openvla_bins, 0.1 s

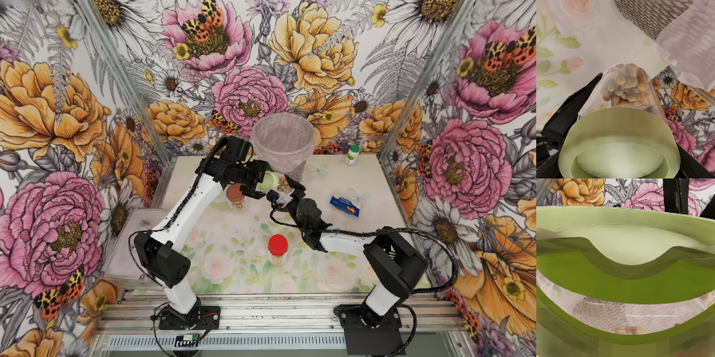R 46 25 845, -44 -70 57, 63 -69 -36, 81. L -3 13 782, 63 19 75, 26 -97 3, 78. Camera 909, -1 -62 -78

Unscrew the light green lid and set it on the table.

128 128 127 128 128 128 173 124 127 123 128 128 129 167
